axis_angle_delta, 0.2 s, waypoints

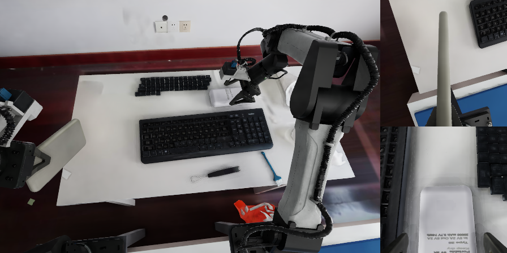R 444 -205 41, -5 62 -79, 100 4 -4, 80. L 193 252 220, 27 -16 -95, -24 -97 10, 11. Camera 72 -9 599, 41 -8 -91, -9 -100 4

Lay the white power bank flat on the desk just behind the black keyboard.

right position: -0.3 -1.5 5.3; rotation: -0.91 -0.28 0.30 3.5; gripper: 8.5
left position: 2.3 -3.7 -0.6; rotation: -0.81 -0.54 -0.20 2.5; gripper: 0.0
